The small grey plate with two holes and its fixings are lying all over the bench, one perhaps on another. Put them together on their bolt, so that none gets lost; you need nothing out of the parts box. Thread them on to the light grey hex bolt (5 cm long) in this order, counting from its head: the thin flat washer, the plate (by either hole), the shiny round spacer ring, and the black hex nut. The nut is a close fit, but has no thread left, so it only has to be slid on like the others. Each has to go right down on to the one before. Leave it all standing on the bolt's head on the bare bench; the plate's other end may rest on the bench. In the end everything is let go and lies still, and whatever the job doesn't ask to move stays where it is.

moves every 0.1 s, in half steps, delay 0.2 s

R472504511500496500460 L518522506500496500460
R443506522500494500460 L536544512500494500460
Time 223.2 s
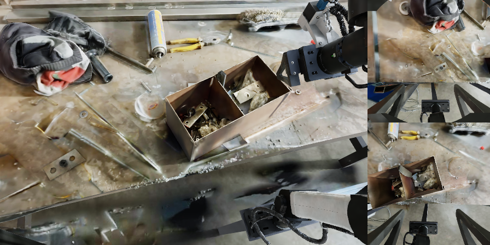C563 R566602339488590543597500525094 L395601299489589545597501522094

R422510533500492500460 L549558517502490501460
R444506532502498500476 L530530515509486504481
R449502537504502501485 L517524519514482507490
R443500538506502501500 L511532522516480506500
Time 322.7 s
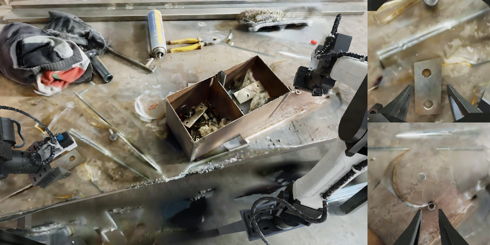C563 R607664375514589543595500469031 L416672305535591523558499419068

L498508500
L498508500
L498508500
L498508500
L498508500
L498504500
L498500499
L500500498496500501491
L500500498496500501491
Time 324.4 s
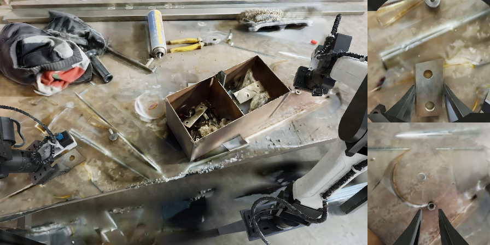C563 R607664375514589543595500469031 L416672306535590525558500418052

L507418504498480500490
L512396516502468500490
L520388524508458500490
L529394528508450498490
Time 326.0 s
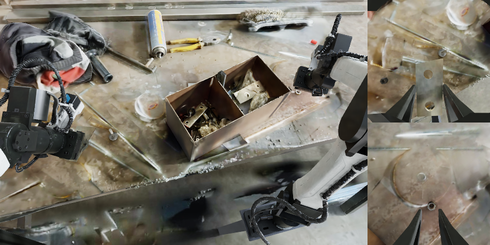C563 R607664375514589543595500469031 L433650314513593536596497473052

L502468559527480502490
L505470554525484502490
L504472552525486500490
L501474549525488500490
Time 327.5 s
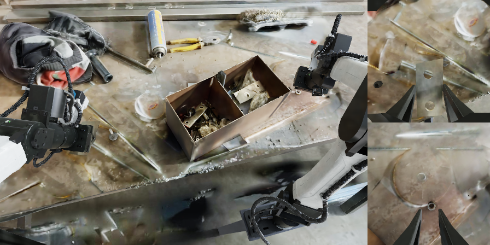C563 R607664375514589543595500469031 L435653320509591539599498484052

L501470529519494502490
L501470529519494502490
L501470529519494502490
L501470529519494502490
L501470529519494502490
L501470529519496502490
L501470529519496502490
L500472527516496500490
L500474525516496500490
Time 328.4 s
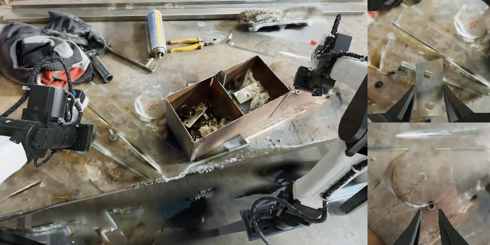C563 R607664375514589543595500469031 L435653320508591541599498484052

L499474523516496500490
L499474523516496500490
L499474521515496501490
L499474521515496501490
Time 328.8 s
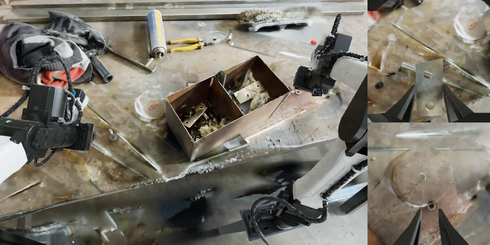C563 R607664375514589543595500469031 L435653321508591541599499484052

L499474521515496501490
L501474520515496501490
L501474520515496501490
L519480520514502499490
L537486518514508499490
L553490516514514499490
L555494514514514499490
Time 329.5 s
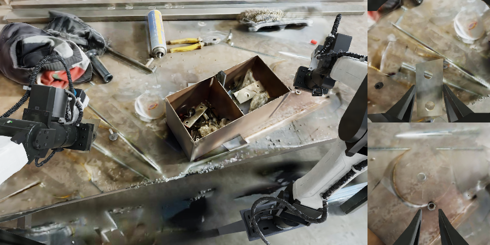C563 R607664375514589543595500469031 L436653321508591542599499483052

L539494517512510499490
L531492519512506499490
L525492521514506499490
L527490520514506499490
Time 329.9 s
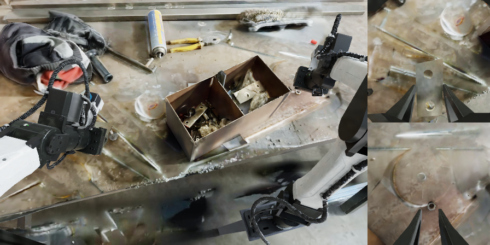C563 R607664375514589543595500469031 L443655320512591541597499475052

L521492520514504499490
L518494523514502499490
L511494522514500499490
L508494523514500499490
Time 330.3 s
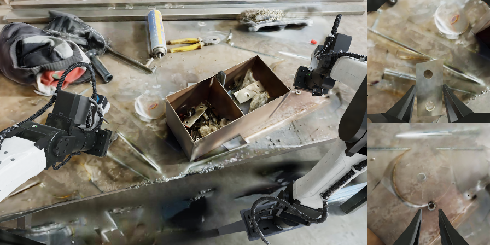C563 R607664375514589543595500469031 L446657319513591540596499472052

L505494521514498499490
L506492523514498499490
L505490521514498499490
L503488522512498499490
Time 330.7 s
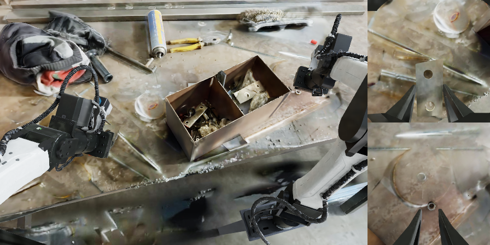C563 R607664375514589543595500469031 L447659319513590541596499471052

L503488520512498499490
L502488518510498500490
L502488516510498500490
L502488516510498500490
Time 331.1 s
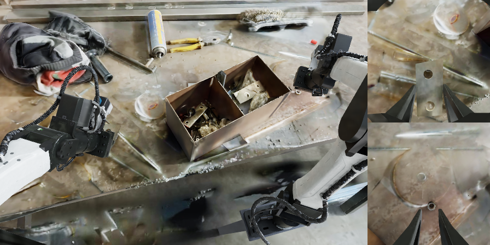C563 R607664375514589543595500469031 L447659320514590542596499471052

L502488516510498500490
L502488516510498500490
L501488514508498500490
L502486516510498500490
L503488514508498500490
L501488514508498500490
L503488514508498498490
L503488514508498498490
L503486514508498498490
L503488514508498498490
L503488514508498498490
L503488514508498498490
L503488514508498498490
L503488514508498498490
L503488512508498498490
L500490510506500501490
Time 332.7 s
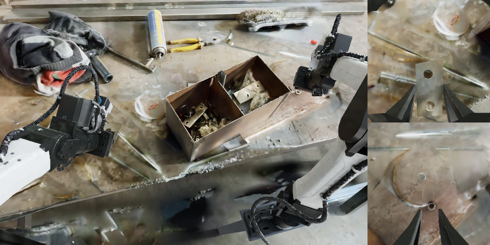C563 R607664375514589543595500469031 L447659321514589543596499471052

L499492506
L501492504
L501494504
L501494504
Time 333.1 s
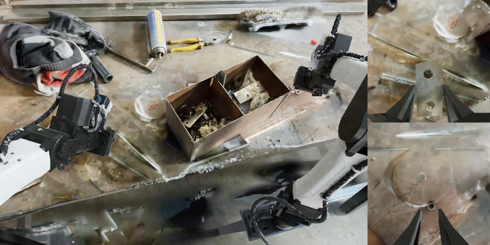C563 R607664375514589543595500469031 L448658322514588544596499472052

L501494504
L499494504
L501494506
L501494506
L501494506
L501494506
L501494506
L501494506
L501494506
L501494506
L499494506
L501494506
L501494506
L501494506
L501492506
L501492506
L501492506
L501492506
L501492506
L501494506
L501496504
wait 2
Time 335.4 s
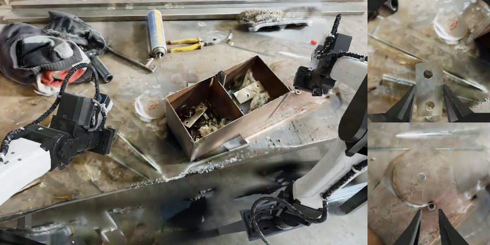C563 R607664375514589543595500469031 L448658322514588545596500472052

hold
L500504498500504502490
L500508498501506504490
L500512498501506504490
L499516496500506502490
L499520494
L498526492
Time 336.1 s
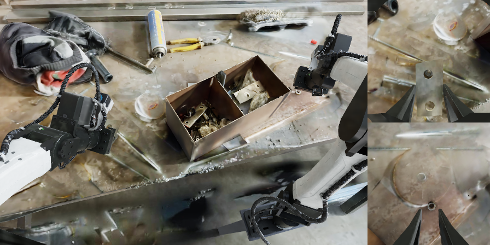C563 R607664375514589543595500469031 L448658323514588546596501470052

L497534488
L494540485
L496538482494502501490
L496536484
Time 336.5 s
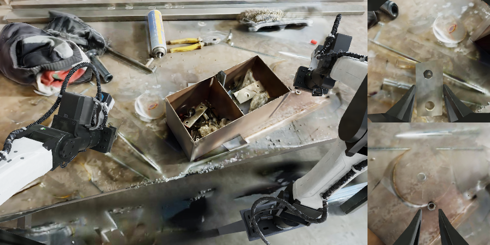C563 R607664375514589543595500469031 L448658325514587548595501470052

L493540481494502501490
L493542479492502502490
L492548473490502502490
L491556469486502503490
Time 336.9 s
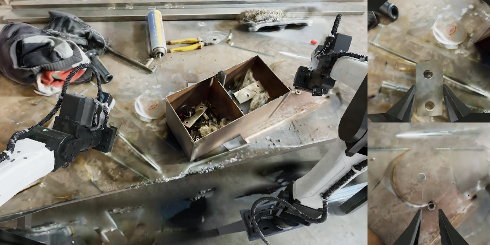C563 R607664375514589543595500469031 L449659326515585550595501469052

L490558465485502506490
L500500500500500500490
L500500500500500500490
L499502496
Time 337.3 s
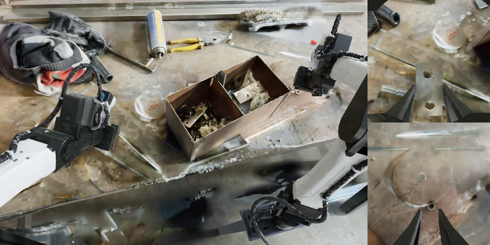C563 R607664375514589543595500469031 L449659328516583554595502469052

L499502496
L499488496496496501490
L499474496494492501490
L492464494492490500490
L482466486488486501490
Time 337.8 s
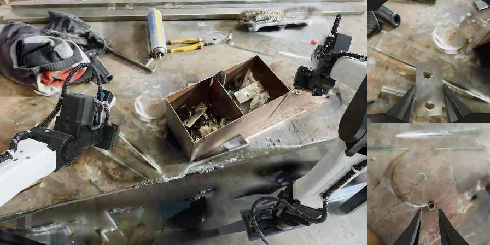C563 R607664375514589543595500469031 L450658329516583554595502470052

L459474475484484502490
L443476466484482502490
L428474464485482499490
L420468466487482499490
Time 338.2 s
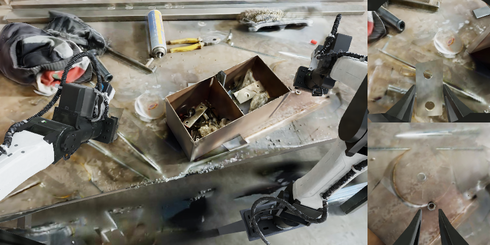C563 R607664375514589543595500469031 L449653330513584553596502473052

L442468473491488498490
L457470473493492498490
L466476471491496498490
L464478470491496498490
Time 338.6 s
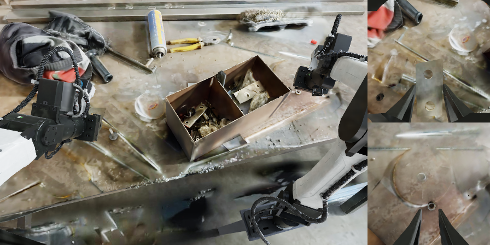C563 R607664375514589543595500469031 L438650329507586550599502483052

L473480474493498496490
L483484473495500495490
L492490473495502495490
L500494475
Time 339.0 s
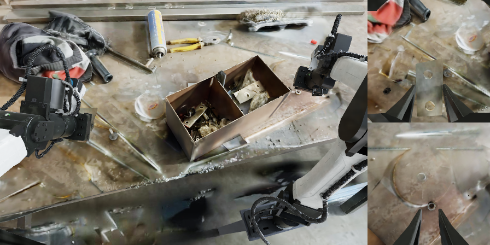C563 R607664375514589543595500469031 L433649327505588548599502487052

L505498476
L509504475
L510506475
L509508475
L510512475
L510510475
L509508477
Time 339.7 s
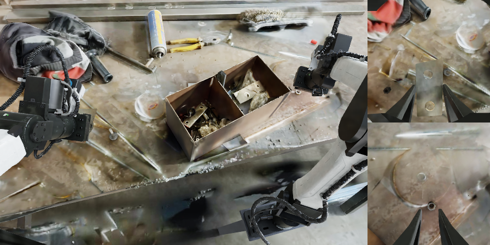C563 R607664375514589543595500469031 L433649327505588547599502486052

L506504482
L504502483
L504502483
L504502483
L504504483
L504504483
L505500485
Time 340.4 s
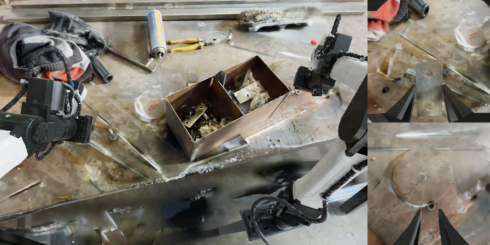C563 R607664375514589543595500469031 L434650326505588546599502485052

L504496489
L504496489
L504496489
L504496489
L504496489
L504496489
L504498491
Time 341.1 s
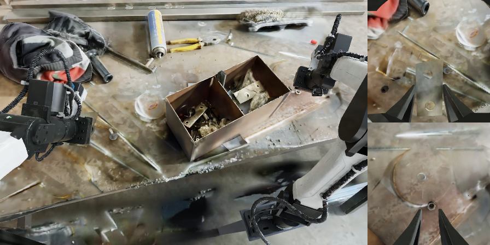C563 R607664375514589543595500469031 L434651325505589546599502486052

L505500495
L503502497
L503504497
L501502498
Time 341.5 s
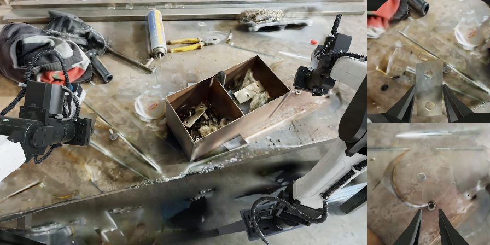C563 R607664375514589543595500469031 L434650324506588547599501486052

L501502498
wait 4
L521508495500506500490
L539512493500512500490
L556514493500516500490
L555510497502516500490
L537508501502510500490
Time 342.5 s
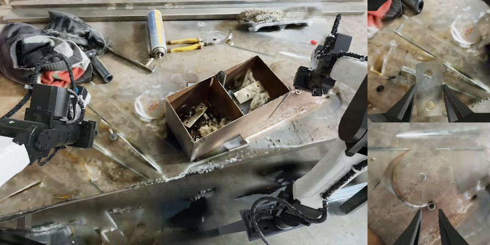C563 R607664375514589543595500469031 L438652323508589545598500482052

L530514503502508500490
L523516503500506500490
L523518503498506500490
L517516502
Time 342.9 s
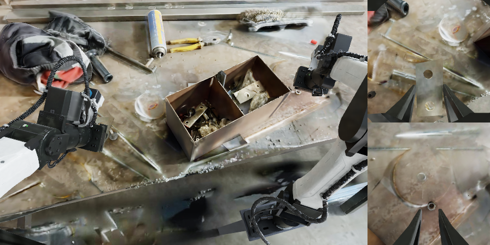C563 R607664375514589543595500469031 L445652322512588546597500475052

L511522504
L507528504498502500490
L505530505
L505532503
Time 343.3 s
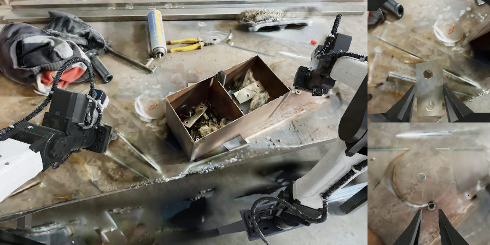C563 R607664375514589543595500469031 L447652322514587547596500473052

L503532505
L503532505
L503532503
L503528503
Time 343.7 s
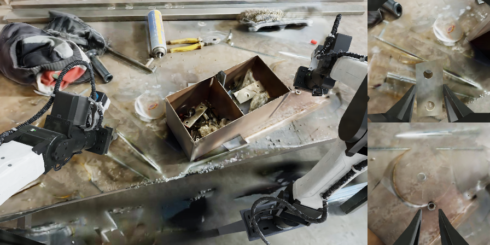C563 R607664375514589543595500469031 L448654322514587547596500472052

L501524506
L501522506
L501522504495500503490
L501522504495500503490
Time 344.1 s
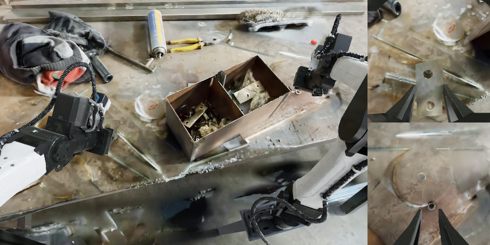C563 R607664375514589543595500469031 L448655322514587547596500472052

L501522504495500503490
L501520504495500503490
L499520504
L499520504
L499520504
L499520504
L499520504
L499520504
L499514504
L501504504
L501496506
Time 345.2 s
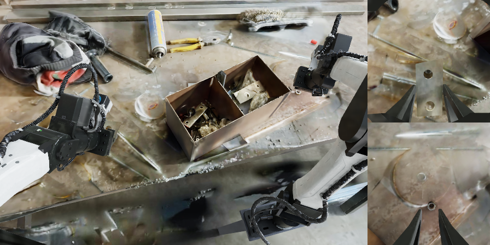C563 R607664375514589543595500469031 L448658321514588545596500472052

L501496506
L501494506
L501496506
L501496504
L501496504
L501496504
L501496504
L501496504
L501496504
L502496508501496498490
L502496510501490494490
L502496510501490494490
L502496508499494496490
L502494508
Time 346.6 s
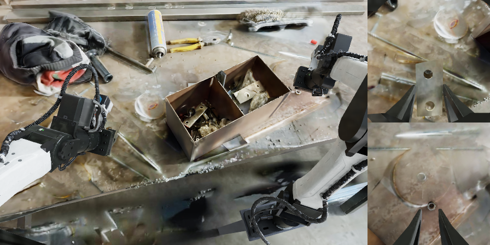C563 R607664375514589543595500469031 L448658322514589545596499473052

L502492508
L502492508
L502490508
L501492506
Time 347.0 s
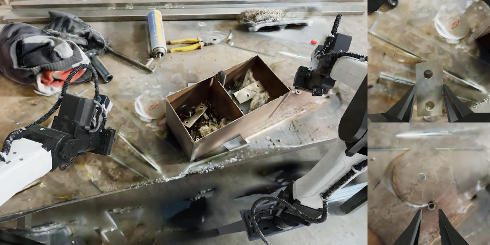C563 R607664375514589543595500469031 L448659322513589544597498475052

L501492506
L501492506
L501492506
L501492506
L501492506
L500496502
hold
L499504496
L499504496
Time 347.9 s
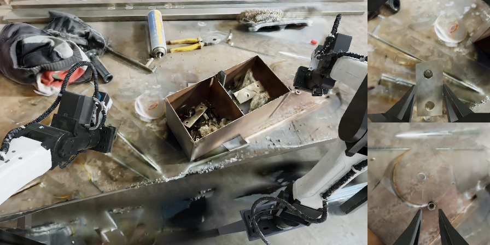C563 R607664375514589543595500469031 L448657323514588546597498475052

L499504496
L499504496
L499502496
L499502496
L499502496
L499502496
L499502496
L499502496
L499502496
L498502492
L498502490
L498502490
L498502490
L498502490
L498502490
L498502490
L498502490
L498502492
L498502492
L499502494
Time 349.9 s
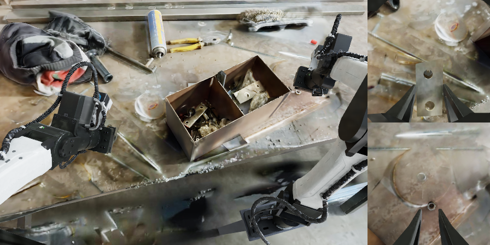C563 R607664375514589543595500469031 L448658323514588545597497476052

L499502494
L499500494
L499502494
L499502494
L499500494
L499502494
L499502494
L499500494
L499500494
L499500494
L499500494
L499500494
L499500494
L499500496
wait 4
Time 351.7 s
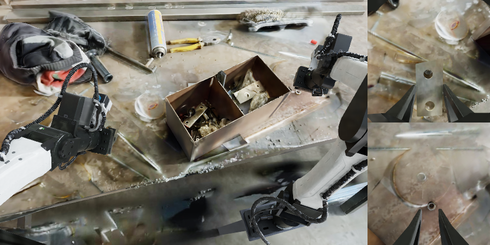C563 R607664375514589543595500469031 L448658322514589544597497475052

L500502500502502501490
L500508502
L500512502
L502512508
L503514512
L502520510
L502522508
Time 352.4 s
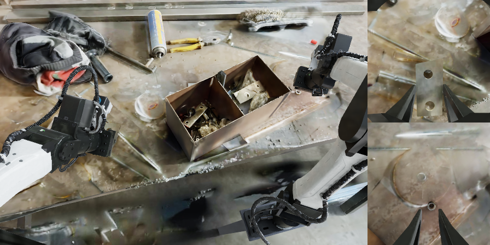C563 R607664375514589543595500469031 L448659321513589544597497475052

L501526506
L501530506
L501532504
L499538502
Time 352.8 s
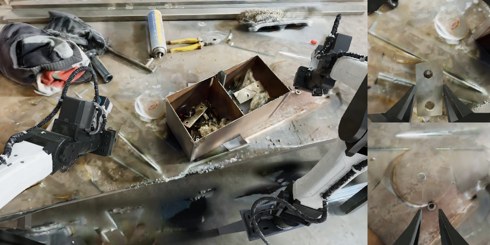C563 R607664375514589543595500469031 L448660322514588546597497475052

L499540506
L503534512
L504530516
L504528518
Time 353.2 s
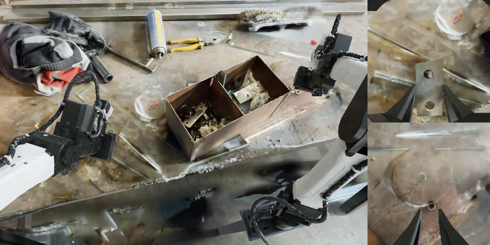C563 R607664375514589543595500469031 L448663320514589544597497475052

L504528518
L504530518
L504532516
L504528516
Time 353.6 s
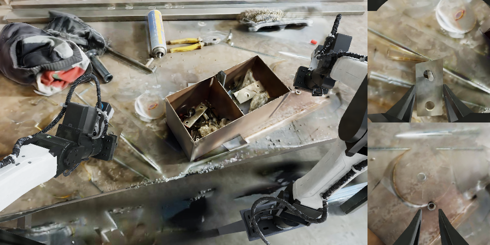C563 R607664375514589543595500469031 L448665320514589544597497475052

L502526516
L502522518
L504520516
L502518516
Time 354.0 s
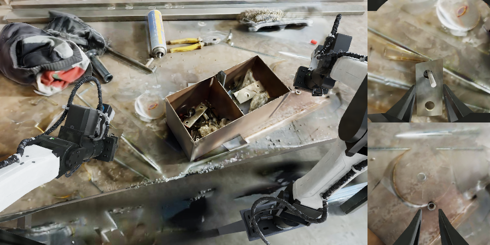C563 R607664375514589543595500469031 L448667320514589544597497475052

L501516514
L501516514
L501516514
L501516514
L501516514
L501514512
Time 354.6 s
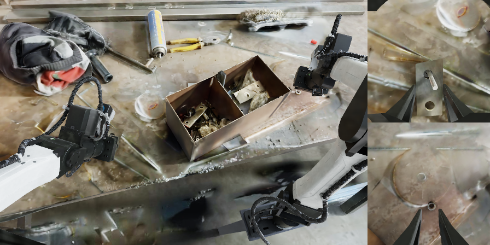C563 R607664375514589543595500469031 L448668321514589544597497475052

L500506508
L499500506
hold
hold
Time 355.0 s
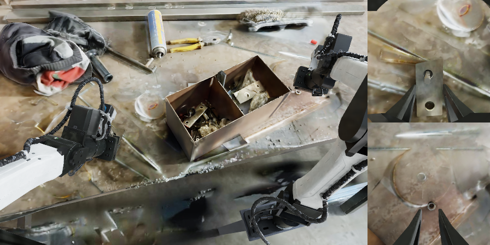C563 R607664375514589543595500469031 L449670322514588545597497475052

hold
R502512500500500500506
R504522499500500500506
R504524499
R505532497
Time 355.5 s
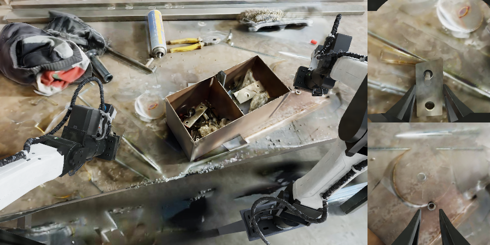C563 R607664376514589543595500469035 L449670322514588545597497475052

R505538497
R505538497
R505538497
R505536497
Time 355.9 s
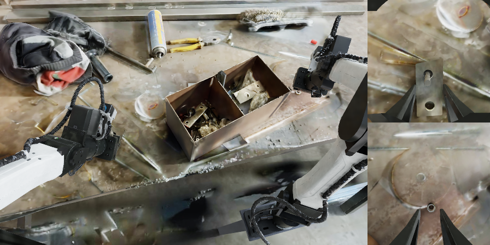C563 R607665376514589543595500469036 L449670322514588545597498474052

R505530497
R503530497
R503530497
R503528497
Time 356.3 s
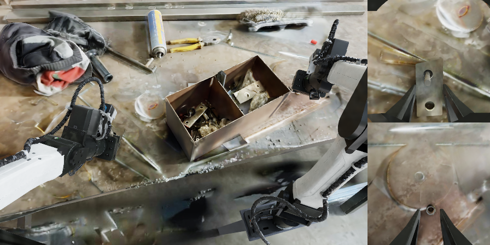C563 R607668376515589543595500469036 L449670322514588545597498474052

R503530495
R501526496
R503522495
R502522493
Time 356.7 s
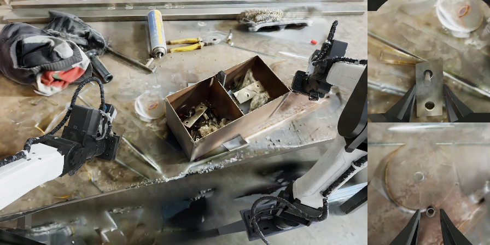C563 R607669376515589543595500469036 L449670322514588545597498474052

R501522494
R502522493
R502520493
R502520493
R502520493
R502520493
R502520493
R501518496
R500512498
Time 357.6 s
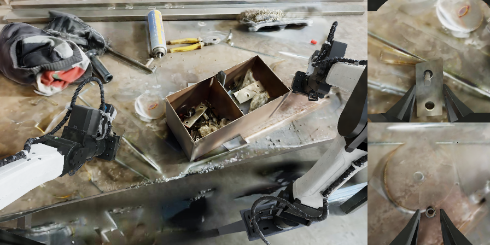C563 R608670376515589543595500469036 L449670322514588545597498474052

R500504500
hold
hold
hold
